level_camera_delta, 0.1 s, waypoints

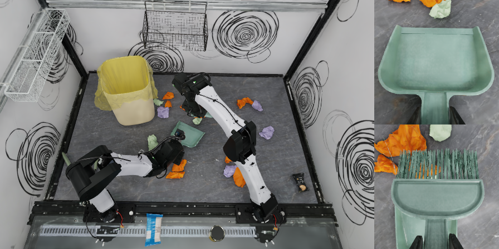R 61 839 554, 14 96 23, 87 -1 -49, 24. L -22 947 435, 33 66 67, 89 2 -46, 26. Camera 986, 2 86 51, 100 -2 0

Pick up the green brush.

R498492499500499503487 L505494501502501498486
